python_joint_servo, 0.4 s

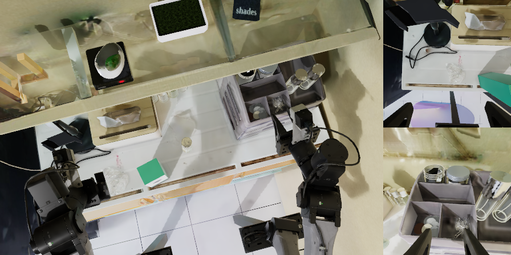R joints -22 51 55 -25 -26 -11, 315 -263 273, 94 10 -33, 11 -99 1, 40. L joints 13 77 98 -85 5 10, 271 268 260, 45 2 -89, 3 -100 0, 92. Camera 161 15 1096, 21 -5 -98, -24 -97 0
right.servo_j([-0.385, 0.895, 0.958, -0.436, -0.450, -0.193])
right.gripper.move(0.040)
left.servo_j([0.221, 1.337, 1.710, -1.478, 0.096, 0.173])
left.gripper.move(0.092)

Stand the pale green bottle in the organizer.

right.servo_j([-0.154, 0.702, 0.802, -0.483, -0.285, -0.118])
right.gripper.move(0.041)
